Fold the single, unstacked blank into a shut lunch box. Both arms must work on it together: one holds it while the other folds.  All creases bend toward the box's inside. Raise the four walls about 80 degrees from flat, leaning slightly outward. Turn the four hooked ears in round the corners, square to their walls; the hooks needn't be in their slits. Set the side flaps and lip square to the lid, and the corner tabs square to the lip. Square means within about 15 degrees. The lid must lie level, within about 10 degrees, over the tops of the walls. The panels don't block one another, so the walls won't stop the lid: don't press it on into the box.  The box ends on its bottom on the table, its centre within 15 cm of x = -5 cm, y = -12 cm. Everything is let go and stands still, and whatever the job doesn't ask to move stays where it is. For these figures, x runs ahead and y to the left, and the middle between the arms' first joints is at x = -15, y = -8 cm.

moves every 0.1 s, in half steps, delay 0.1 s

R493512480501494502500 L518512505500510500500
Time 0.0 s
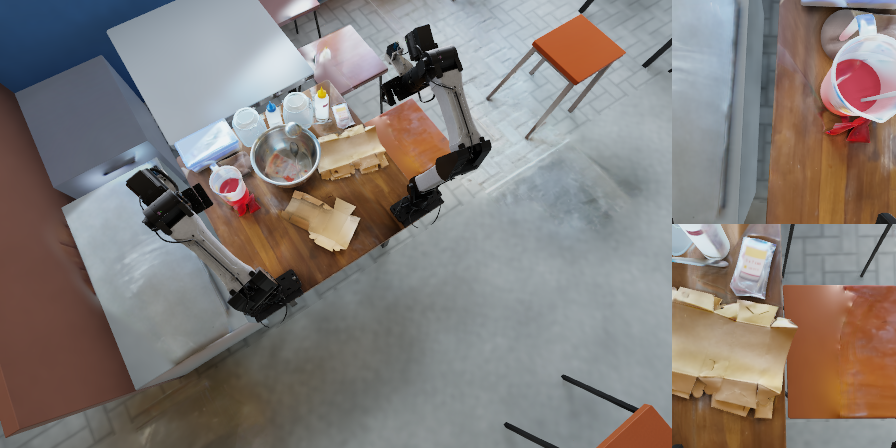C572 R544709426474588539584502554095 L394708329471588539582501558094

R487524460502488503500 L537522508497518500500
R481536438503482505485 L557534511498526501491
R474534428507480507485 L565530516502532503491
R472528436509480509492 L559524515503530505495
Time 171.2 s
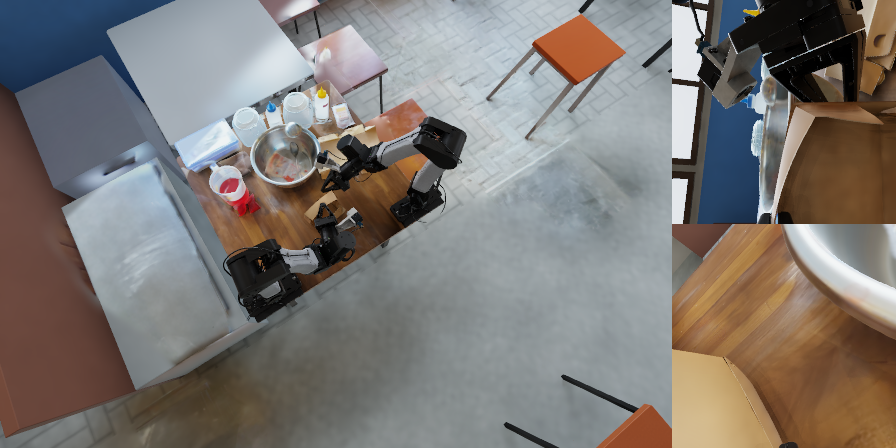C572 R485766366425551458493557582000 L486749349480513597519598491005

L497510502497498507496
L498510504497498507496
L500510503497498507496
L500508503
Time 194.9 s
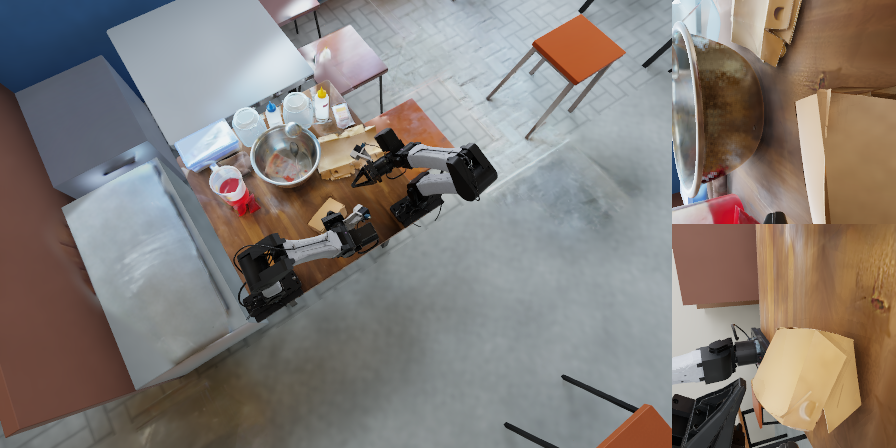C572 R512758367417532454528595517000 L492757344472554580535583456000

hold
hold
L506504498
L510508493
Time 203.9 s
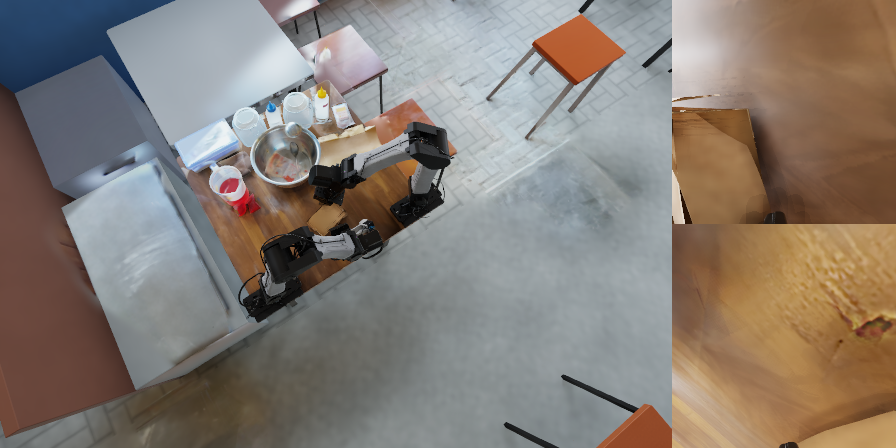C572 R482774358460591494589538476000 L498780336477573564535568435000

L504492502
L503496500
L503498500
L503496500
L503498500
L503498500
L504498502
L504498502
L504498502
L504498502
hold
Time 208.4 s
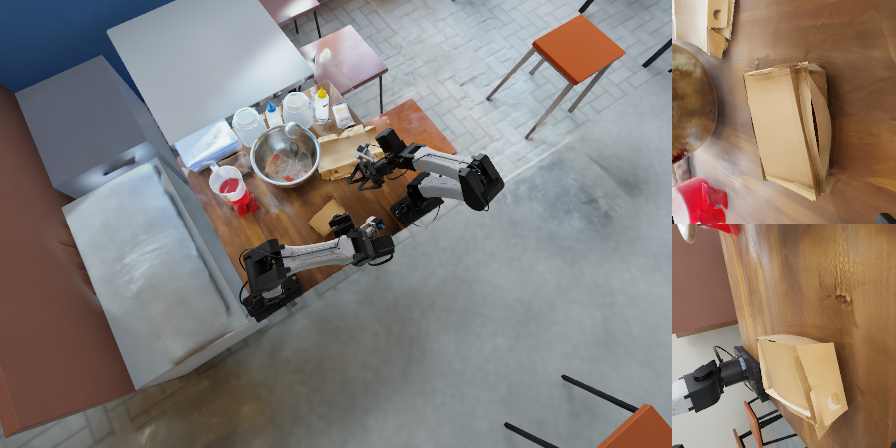C572 R513759368419543461542590513094 L502749327478573564539567437094

R504474488503480529500 L495492496501504504500
R498472487506484523500 L495494496499504506500
R496474491504490517500 L496496498499504506500
R497478495502494513500 L498496497499504506500
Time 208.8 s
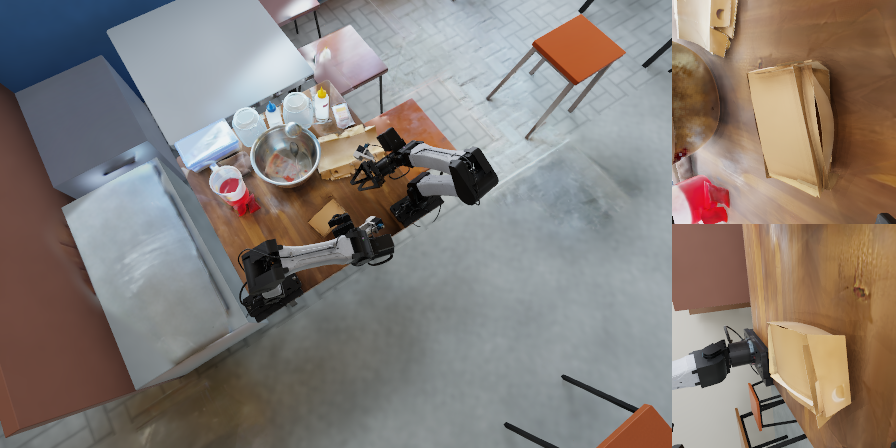C572 R514758367418536455532593516094 L501748327478573564539567437094

R496478498501496512500 L498498497
R496480498502496510500
R496486501502498506500
R497490502
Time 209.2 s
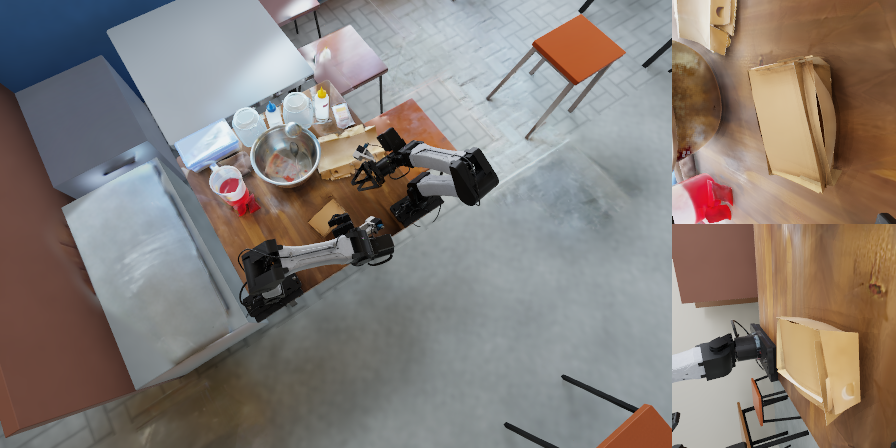C572 R514756366418533453528594517094 L501747327477573564537567436094

R498494504
R498494504
R498496504
hold
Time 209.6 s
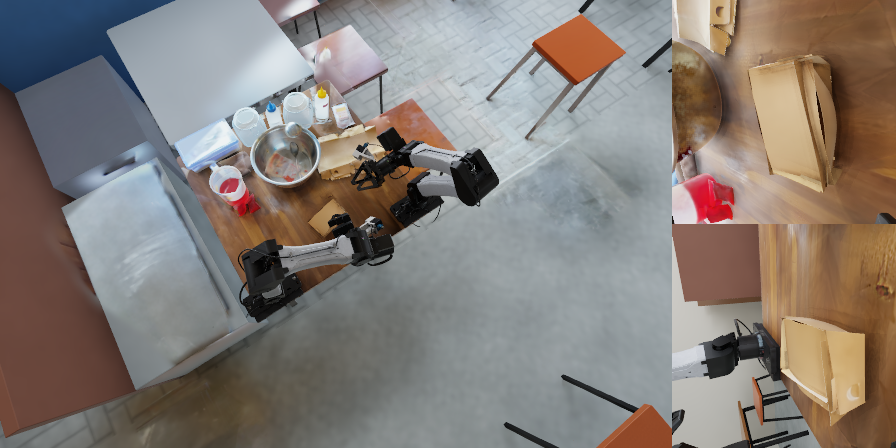C572 R514755367418532453527595517094 L501747327477573564537567436094

hold
hold
hold
hold
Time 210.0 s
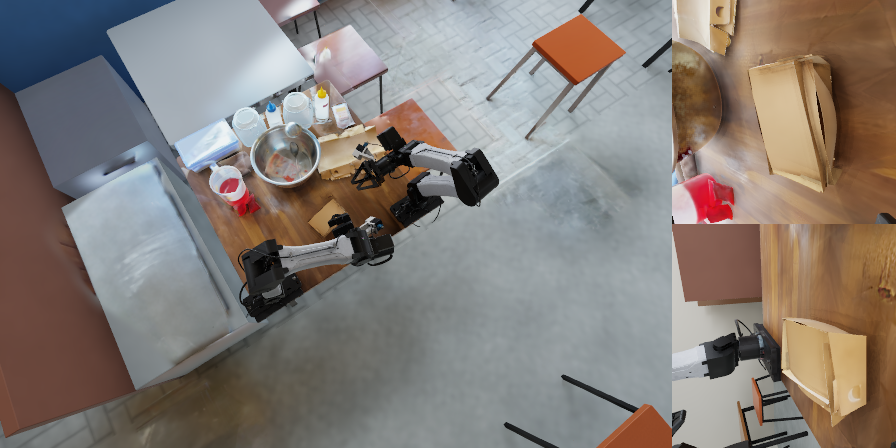C572 R514755367418532453527595518094 L501747327477573564537567436094

hold
hold
hold
hold
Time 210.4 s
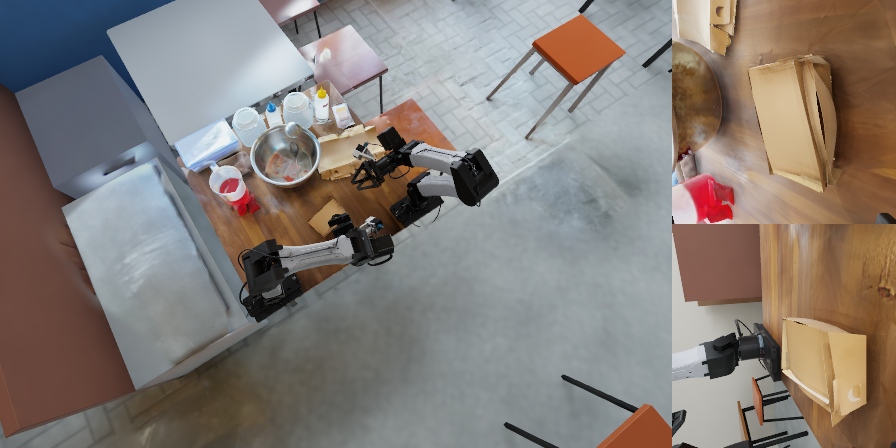C572 R514755367418532453527595517094 L501747327477573564537567436094

hold
hold
hold
hold
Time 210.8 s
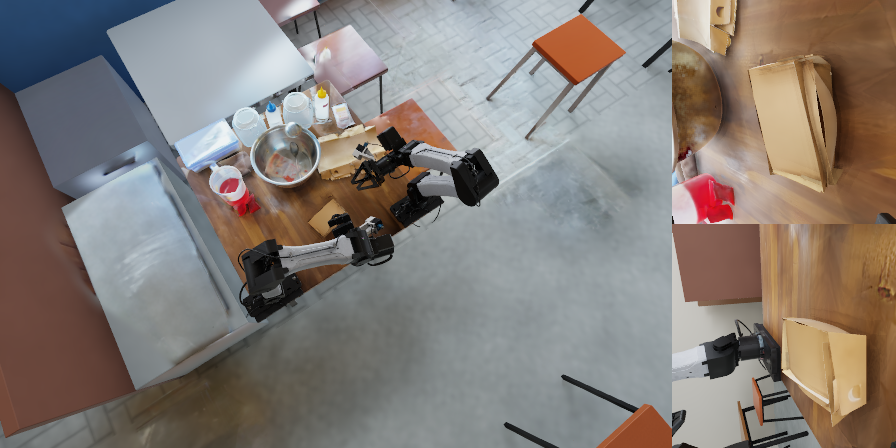C572 R514755367418532453527595517094 L501747327477573564537567436094

done
